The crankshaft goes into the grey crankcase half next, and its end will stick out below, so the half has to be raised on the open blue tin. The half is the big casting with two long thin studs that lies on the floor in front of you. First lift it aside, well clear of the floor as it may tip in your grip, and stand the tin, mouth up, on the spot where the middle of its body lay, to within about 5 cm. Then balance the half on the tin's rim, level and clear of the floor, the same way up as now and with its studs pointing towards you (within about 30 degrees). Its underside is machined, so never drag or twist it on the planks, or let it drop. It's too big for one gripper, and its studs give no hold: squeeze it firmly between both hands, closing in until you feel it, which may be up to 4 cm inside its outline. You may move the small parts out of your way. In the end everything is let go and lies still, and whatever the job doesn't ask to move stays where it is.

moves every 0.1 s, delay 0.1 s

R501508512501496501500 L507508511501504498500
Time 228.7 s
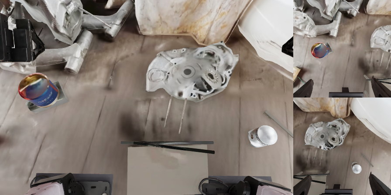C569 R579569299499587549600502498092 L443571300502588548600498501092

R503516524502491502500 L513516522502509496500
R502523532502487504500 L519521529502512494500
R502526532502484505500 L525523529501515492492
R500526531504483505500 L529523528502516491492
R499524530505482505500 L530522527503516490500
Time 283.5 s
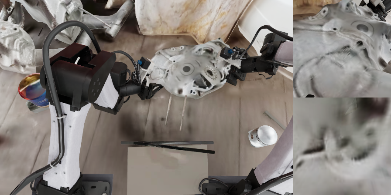C569 R580664346446576537533479592092 L516662330584536540551468420058

R500495502 L501495503501500499500
R500495502 L501495503
R500495502 L501496502
R500495502 L501495502
R500495502 L501496502
R500495502 L501496502
R500495502 L500496502
R500495502 L501496502
R500495502 L501496502
R500495502 L500496502
R500495502 L501496502
R500495502 L501496502
R500495502 L500496502
R500495502 L500496502
R500496502 L501496502
R500495502 L500496502
R500495502 L501496502
R500495502 L501496502
R500495502 L500496502
R493494499501499502500 L502505501499500500500
R486492497501498503500 L504514500497500501500
R479493495500497506500 L509507499499501500500
R473494492500496508500 L512502499500502499500
R472494492500495508500 L513501499
R467493491499494509500 L515499498500504499500
R463493490499494511500 L518498498501505498500
R461492490499493511500 L519496498501505498500
R458491489499493512500 L521495497501506497500
R458491489499493512500 L521495497501506497500
R455490489499492513500 L522493496502506497500
R453489488499492515500 L524491496502507497500
R450488488500491516500 L526489495502508496500
R450488488500491516500 L526489495502508496500
R450488488499491516500 L526489495502508496500
R450488488499491516500 L526489495502508496500
R450488488499491516500 L526489495502508496500
R450488488499491516500 L526489495502508496500
R450488488499491516500 L526489495502508496500
R450488488499491516500 L526489495502508496500
R450488488500491516500 L526489495502508496500
R450488488499491516500 L526489495502508496500
R450478492502490517500 L523481492504509495500
R449468495504490518500 L521473490505510494500
R450463499506490519500 L522470492506511494500
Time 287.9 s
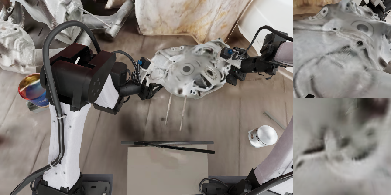C569 R580664346446575537533479592093 L516662329584537540552467421058

R452460502507490519500 L524468495507511493500
R453458504508490519500 L525467498508512493500
R455456502508491519500 L525463497509513492500
R456454500507492519500 L524460496509513492500
R456452499507493519500 L524458496509514492500
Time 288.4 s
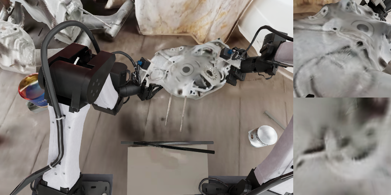C569 R580664346445575536533479592093 L516662329584537540552467421058

R456451499508493518500 L525457496509514492500
R457450500508493518500 L525457497510514492500
R456449501509492518500 L525458498510514492500
R455452502509492518500 L524460498510513492500
R455453502509492518500 L524462497510513491500
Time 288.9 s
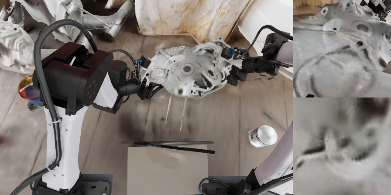C569 R580662345446576537534480592093 L516660328584538539551467421058

R455455502508492518500 L524464497510513491500
R455455502508491519500 L524464497509513492500
R455455502509491519500 L524464497510513492500
R455455503509491519500 L524464497510513491500
R455455503509491519500 L524464497510513491500
R455455503509491519500 L524464497510513492500
R459452504511491517500 L523468497509512492500
R463448505513492516500 L521473498508512492500
R462448503512492515500 L524464501509512491500
R461448501511492515500 L526458504510513490500
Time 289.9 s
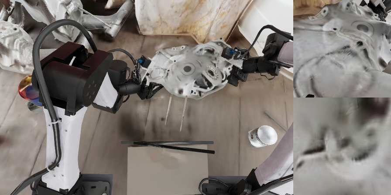C569 R581661344446576537535480592093 L516659328585538538550466420058

R460450503511492515500 L526457506510512491500
R461450502511492515500 L525454507511513490500
R461449501511492515500 L525451508512513490500
R462447500511492515500 L526450507513514489500
R462447500511492515500 L526449507513514489500
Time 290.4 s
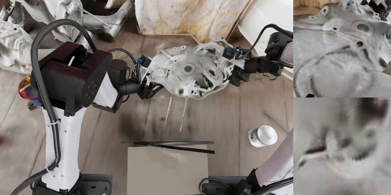C569 R581658343448576538535478591093 L517658328585537537549465420058

R461450501510492515500 L525452507512514490500
R460451499510492515500 L525452507512514489500
R460450498510492515500 L526451506512515489500
R458449498510491516500 L527451505512515489500
R456449499510491516500 L528451505513516489500
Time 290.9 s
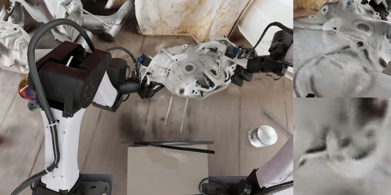C569 R582655342450577539535477591093 L517656327587536535547464419058

R456452499510490517500 L527452505513515489500
R455455499510490517500 L527453505513515489500
R455458500510490518500 L526454505513515490500
R455459500509490518500 L526454505513514490500
R455459501509490518500 L526454506513514490500
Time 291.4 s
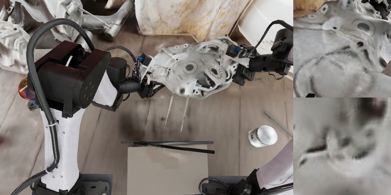C569 R582653341451577540535476590093 L518656327587535534546463419058

R455458501510490518500 L526454506513514490500
R454459501510490518500 L526454506513514490500
R454459501510490518500 L526453506513514490500
R454459501510490518500 L526453506513514490500
R454458502510490518500 L526453506514514490500
R454458502510490518500 L526453506514514490500
R454458502510490518500 L526453506514514490500
R457456500511490518500 L522458500511513491500
R460453499512490519500 L518462494509513492500
R460452498513489521500 L518461492509513492500
R460451498514489522500 L519461491509514493500
R461452498514490522500 L519462491509514493500
R462452498514490522500 L519463490510514492500
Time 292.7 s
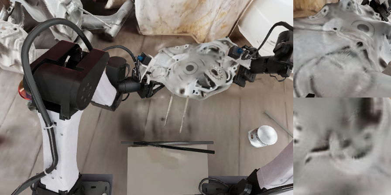C569 R582652339447574540535476591093 L517654326587536533546462419058

R460453498514490523500 L520463489510515492500
R460454498513490524500 L521463487510516492500
R461458495513491526500 L520462487510517492500
R461462493513491528500 L519461486509517492500
R462463489513492530500 L518462484509518492500
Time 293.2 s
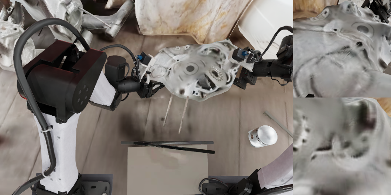C569 R582651337439568542535475590093 L517652326587536533546463419058

R463463489514492531500 L518462482509519492500
R467459490514494528500 L519462484510521491500
R472457491514495525500 L522457487513522490500
R474460489511497523500 L522457487513523490500
R500500500500500500500 L500500500500500500500
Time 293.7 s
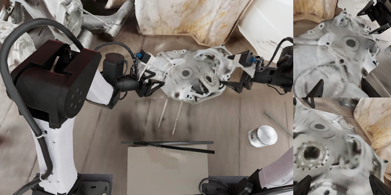C569 R570642332419540543535475590093 L519648323590534527539463416058

R500500500500500500500 L500500500500500500500
R506505502500501496500 L488522504494493504500
R507506500499502497500 L486524504493493505500
R511509500498503495500 L486524505493493505500
R514511500498504493500 L486524505493493505500
